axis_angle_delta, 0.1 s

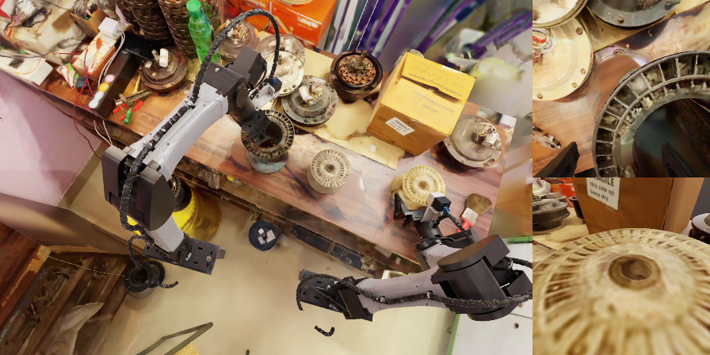R 334 -395 26, 89 37 -25, 38 -93 -3, 93. L 382 114 155, 23 -14 -96, -55 -84 -1, 75. Camera 48 -14 820, 27 7 -96, 26 -97 0

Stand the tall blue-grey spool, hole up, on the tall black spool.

right position: 1.2 -0.6 -0.3; rotation: -0.72 0.08 -0.69 3.0
left position: 0.5 -0.1 -1.2; rotation: 0.27 0.54 0.79 0.7; gripper: 7.4
